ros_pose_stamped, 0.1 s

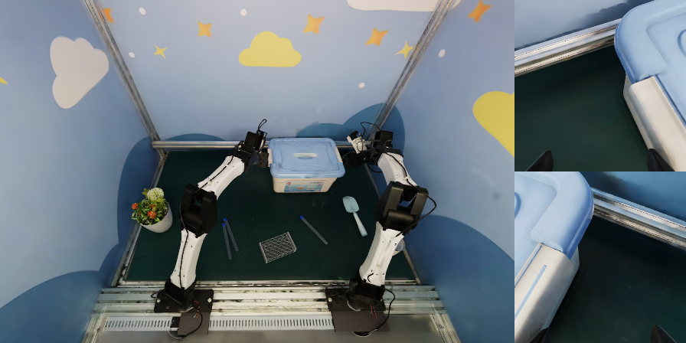R 561 -392 163, 66 28 -70, 42 -91 3, 69. L 554 37 173, 69 -24 -69, -35 -94 -2, 70. Camera -119 50 884, 64 -1 -77, -1 -100 0
right_pose: {position: {x: 0.5609, y: -0.3921, z: 0.1631}, orientation: {x: -0.898, y: -0.204, z: -0.384, w: 0.069}}
right_gripper: {position: 0.0692}
left_pose: {position: {x: 0.5545, y: 0.0367, z: 0.1734}, orientation: {x: 0.904, y: -0.167, z: 0.390, w: 0.058}}
left_gripper: {position: 0.0697}

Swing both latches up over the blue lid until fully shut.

right_pose: {position: {x: 0.5613, y: -0.3907, z: 0.1626}, orientation: {x: -0.899, y: -0.200, z: -0.384, w: 0.067}}
right_gripper: {position: 0.0701}
left_pose: {position: {x: 0.5490, y: 0.0238, z: 0.1678}, orientation: {x: 0.903, y: -0.184, z: 0.382, w: 0.072}}
left_gripper: {position: 0.0700}
